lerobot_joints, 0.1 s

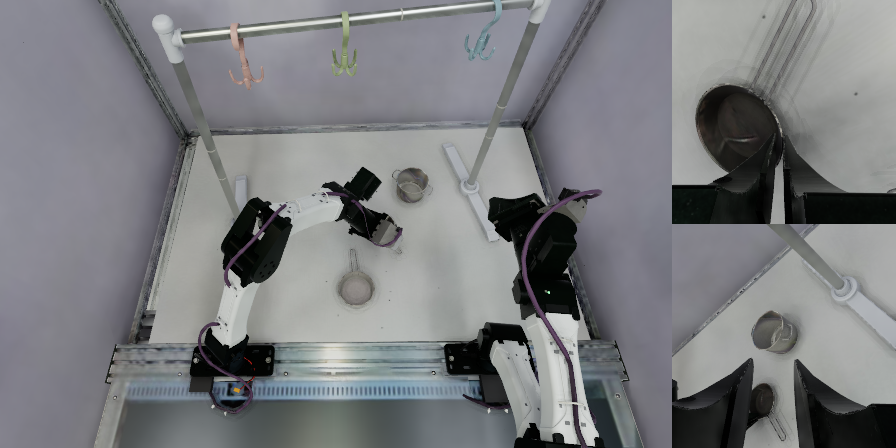R joints -6 31 36 -16 1 42, 274 -312 267, 97 -12 -22, -24 -72 -65, 29. L joints -42 124 89 -33 26 82, 334 -55 31, -5 -56 -83, -79 53 -31, 6. Camera -164 15 973, 49 4 -87, 0 -100 -4
{"right_j1.pos": -5.9, "right_j2.pos": 31.4, "right_j3.pos": 35.9, "right_j4.pos": -15.8, "right_j5.pos": 1.1, "right_j6.pos": 42.0, "right_grip.pos": 32, "left_j1.pos": -42.0, "left_j2.pos": 123.9, "left_j3.pos": 89.1, "left_j4.pos": -33.2, "left_j5.pos": 25.6, "left_j6.pos": 81.6, "left_grip.pos": 6}

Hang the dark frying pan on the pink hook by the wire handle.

{"right_j1.pos": -5.9, "right_j2.pos": 31.4, "right_j3.pos": 35.9, "right_j4.pos": -15.8, "right_j5.pos": 1.1, "right_j6.pos": 42.0, "right_grip.pos": 33, "left_j1.pos": -47.5, "left_j2.pos": 116.2, "left_j3.pos": 79.9, "left_j4.pos": -19.1, "left_j5.pos": 8.8, "left_j6.pos": 51.3, "left_grip.pos": 0}
